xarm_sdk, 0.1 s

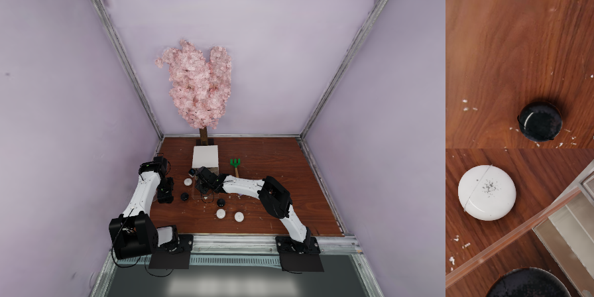R 294 189 75, 43 48 -76, 84 -53 14, 54. L 195 337 128, 0 0 -100, 97 24 0, 70. Camera -116 50 876, 64 2 -77, 1 -100 -1
right.set_servo_cartesian([293.9, 189.2, 74.9, 169.5, -39.0, 64.4])
right.set_gripper_position(529)
left.set_servo_cartesian([194.6, 336.9, 127.5, 179.9, 0.0, 103.7])
left.set_gripper_position(678)

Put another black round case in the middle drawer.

right.set_servo_cartesian([281.6, 176.8, 126.2, 172.1, -42.8, 57.3])
right.set_gripper_position(516)
left.set_servo_cartesian([194.8, 337.0, 127.7, 179.9, 0.0, 103.7])
left.set_gripper_position(687)
